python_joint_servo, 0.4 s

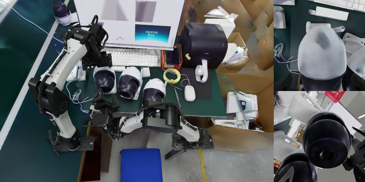R joints 83 129 72 49 82 -118, 219 134 143, 100 3 -2, 0 59 81, 93. L joints -24 104 108 -84 -1 -30, 339 165 211, 18 -6 -98, 10 -99 8, 94. Camera -163 -4 887, 47 -2 -88, -2 -100 1
right.servo_j([1.453, 2.247, 1.250, 0.859, 1.429, -2.065])
right.gripper.move(0.093)
left.servo_j([-0.413, 1.814, 1.889, -1.458, -0.021, -0.522])
left.gripper.move(0.094)

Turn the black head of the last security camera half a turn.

right.servo_j([1.484, 2.256, 1.259, 0.871, 1.451, -2.069])
right.gripper.move(0.094)
left.servo_j([-0.418, 1.831, 2.013, -1.494, -0.058, -0.528])
